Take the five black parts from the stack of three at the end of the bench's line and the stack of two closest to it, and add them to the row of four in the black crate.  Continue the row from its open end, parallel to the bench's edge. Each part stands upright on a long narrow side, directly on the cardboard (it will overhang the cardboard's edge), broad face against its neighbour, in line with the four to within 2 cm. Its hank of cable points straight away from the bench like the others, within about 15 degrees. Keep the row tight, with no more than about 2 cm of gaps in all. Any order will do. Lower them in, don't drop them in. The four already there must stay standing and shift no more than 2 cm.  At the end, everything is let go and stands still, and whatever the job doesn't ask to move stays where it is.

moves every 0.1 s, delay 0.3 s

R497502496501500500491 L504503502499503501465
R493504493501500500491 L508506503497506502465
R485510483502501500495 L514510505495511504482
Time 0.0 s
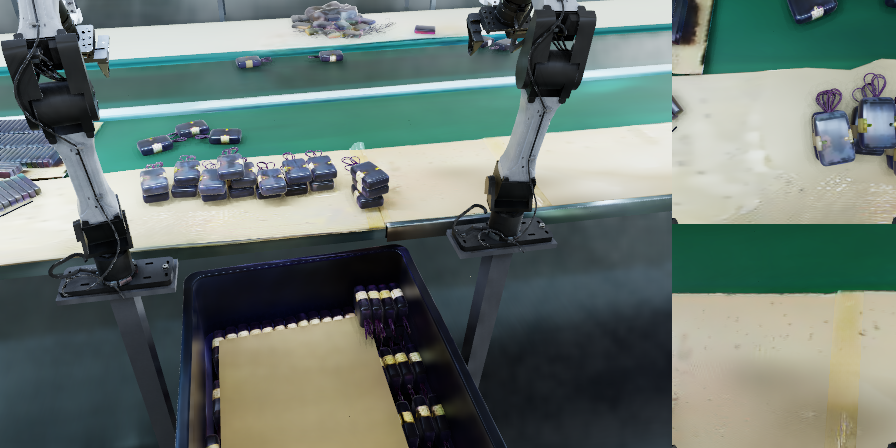C537 R585602545492589544598500519095 L374603503494588546599498516095

R477511475505501501500 L519514507494514506500
R478509474506502501500 L517514506493514506500
R480508475507504501500 L515514506493514506500
R480509478507505501500 L514513507494514506500
R478514476506505501500 L516513506494514507500
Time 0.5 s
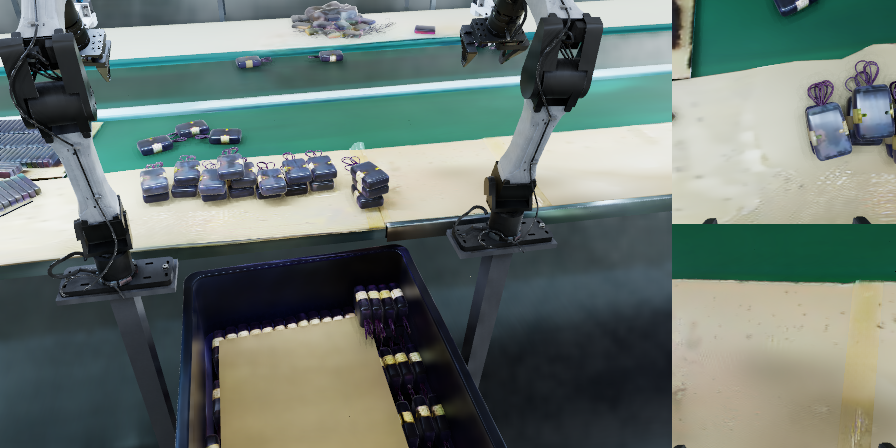C537 R579608539490589544598501522086 L379605504496590543600501505060

R478514475507506502500 L517514505494515507500
R479513476507507502500 L517513505494515507500
R481513477507509502500 L516514506494515507500
R481513479508510502500 L517514505494515507500
R482514479508511502500 L517514504494515508500
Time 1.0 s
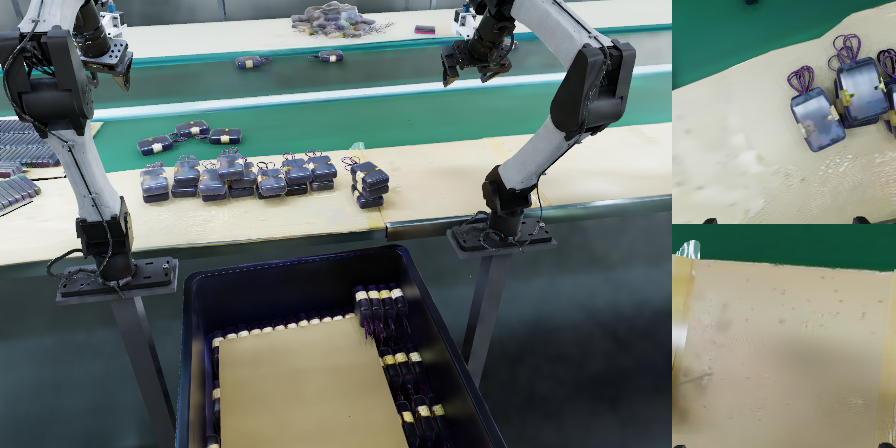C537 R567614527487587548597500526086 L386610506498593536599508486060

R484514479508512502500 L517513504494515508500
R485513480508514503500 L517512503495515508500
R486513480509514502500 L516513502495515508500
R488514480509514502500 L516513501495515508500
R488516481509514501500 L516513501495515508500
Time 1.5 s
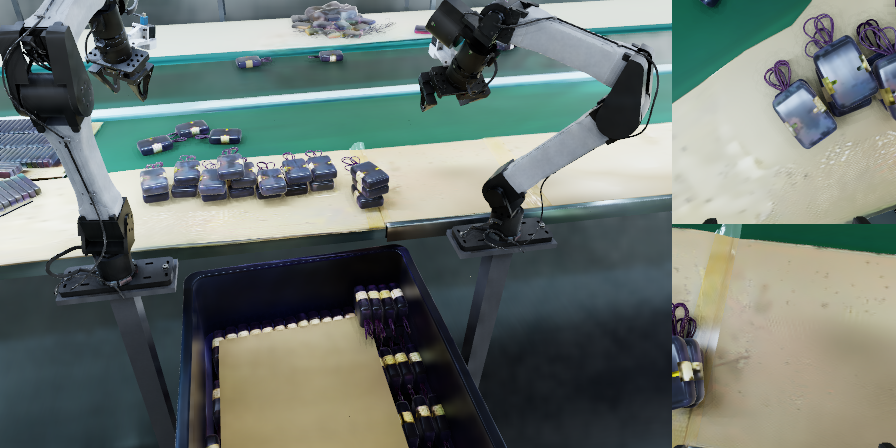C537 R554621514484584553596499529086 L394615508497595530593514465060

R488516482509513501500 L517513501495515508500
R487514482509512502500 L517513500495515508500
R486513482509511503500 L517513500495515508500
R484513483510510503500 L516512499495515508500
R483513484510509503500 L516512498495515508500
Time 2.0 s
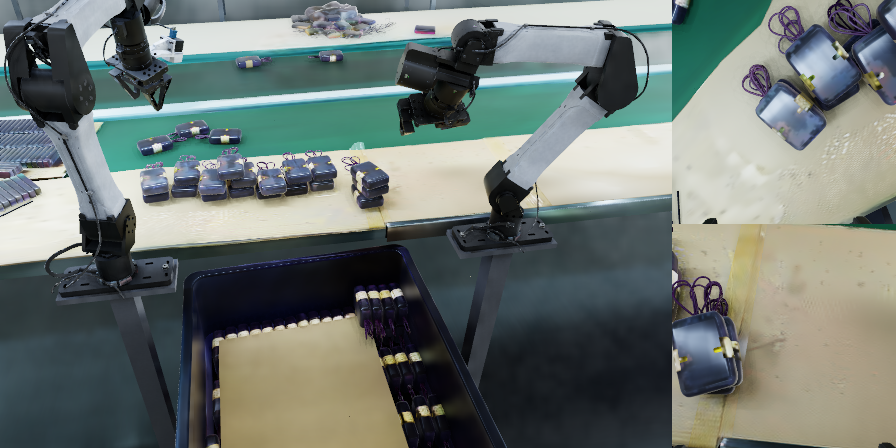C537 R543629501486581557597499526086 L402619509494597525582519447060

R479516491509508502500 L517513497495515509500
R474516498508506503500 L517513496495516509500
R472514503507505504500 L516512496495515509500
R474512507506503503500 L517513495495516510500
R477508509506502503500 L517513495495517510500
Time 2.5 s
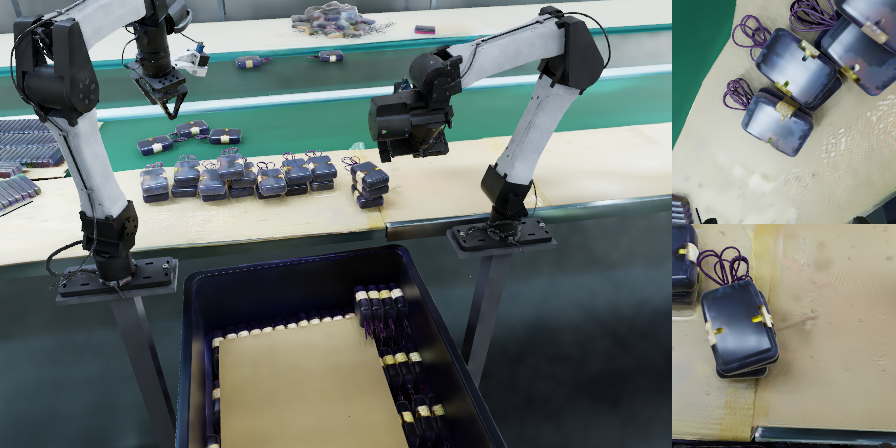C537 R533638492489577563598497520086 L410623508490597521568522430060

R483503510506501502500 L514512495495514509500
R491497509506500501500 L511510496496512508500
R497494508505500500500 L509509496497511507500
R500493508505500499500 L508508495497510507500
R502493508505500498500 L507508495497509506500
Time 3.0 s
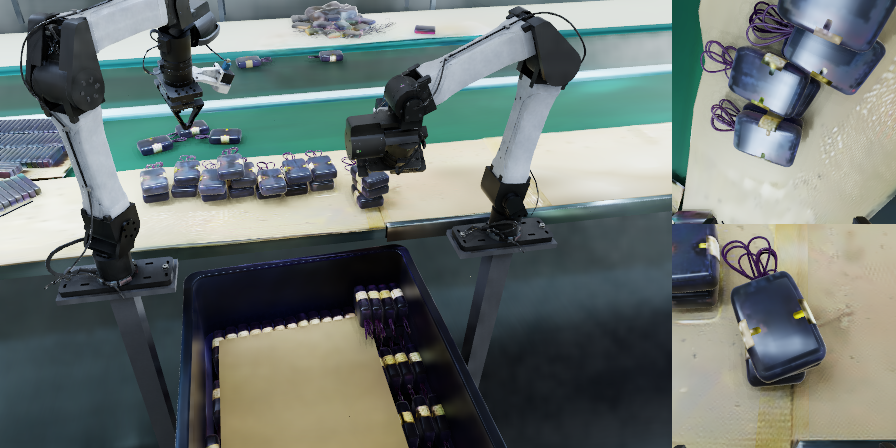C537 R524645491489576564599501517086 L417627507485597519550524417060

R503493508505500498500 L506507496497508506500
R503493507505500498500 L505507496496507506500
R503493506505500498500 L506507496496507506500
R503494505504500498500 L505507496497507505500
R502496503502500498500 L502504496498505504500
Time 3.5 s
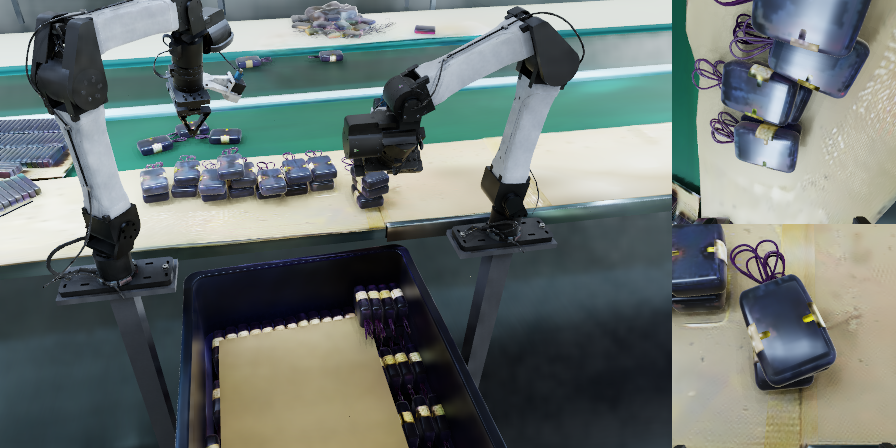C537 R522645492488575565599502517086 L421629506482597519538525411060

R502498501 L499502497498503503500
L498502497498501503500
L498502497498501503500
L498502497498501503500
L498502497498501502500
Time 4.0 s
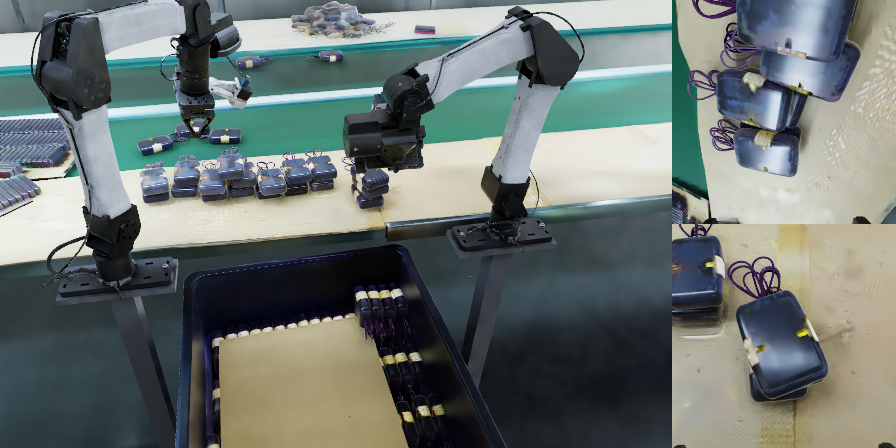C537 R523643494489573567599500517086 L423631506480596519532524409060

L499501497
L499501498
hold
hold
hold
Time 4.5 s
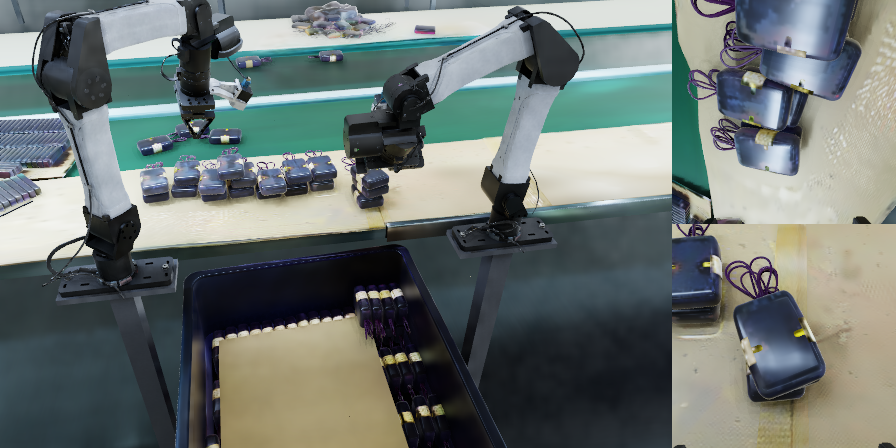C537 R523643494489573568599499517086 L423631506479596518531524408060

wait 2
R499504503500497500500 L503502498500503502500
R499507506500494500500 L507503496499505503500
R500515512500488501500 L513507493498511506500
R502521517500483501500 L517509491498515508500
R499523520499478502500 L519511489497519510500
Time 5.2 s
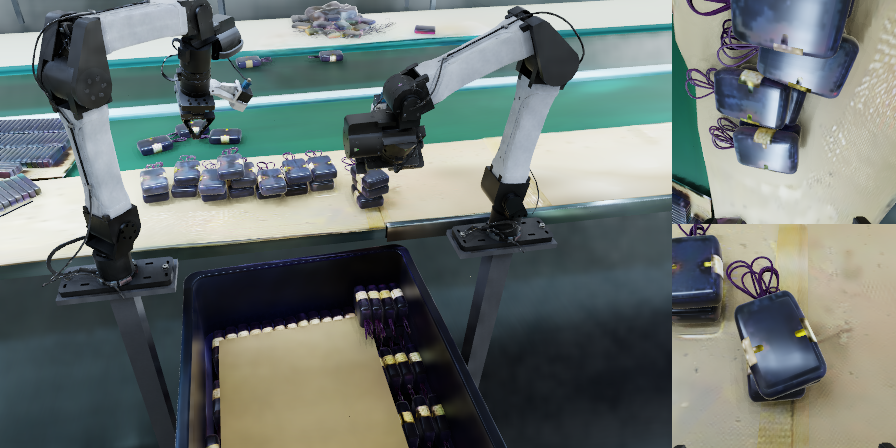C537 R523643494489573567598499518086 L424631505478596518529524408060

R492524519499475503500 L519511488498520510500
R486523516498475504500 L518510489498520511500
R482521513498476504500 L518509489499520511500
R476516509498481505500 L518509490499520511500
R475513507499485506500 L517509488499520511500
